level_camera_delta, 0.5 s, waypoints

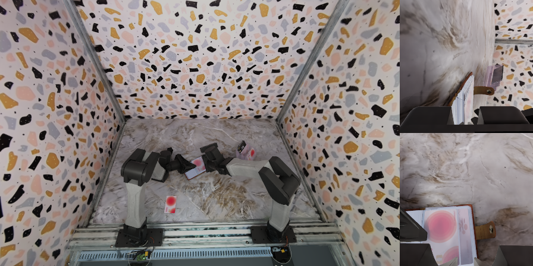R 70 858 482, -31 73 61, 90 2 44, 23. L -11 861 484, 81 34 47, 29 -94 18, 6. Camera 883, 2 75 66, 100 -3 0

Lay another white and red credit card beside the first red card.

R510510498497501496501 L490498492501499499494
